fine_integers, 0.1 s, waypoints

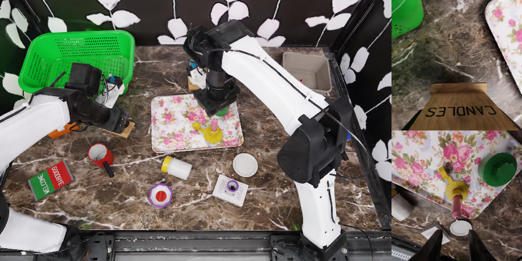R 347 -63 154, 0 -2 -100, 58 -81 2, 32. L 357 237 82, 35 -13 -93, -35 -94 0, 76. Camera -3 -2 719, 45 -1 -89, 0 -100 1
34657,-6296,15434,29717,9501,-161,3160,35692,23716,8249,29703,-5336,5737,7594

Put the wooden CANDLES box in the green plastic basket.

34617,-6234,15370,29784,9562,-251,3246,35729,23721,8295,29670,-5371,5786,6364
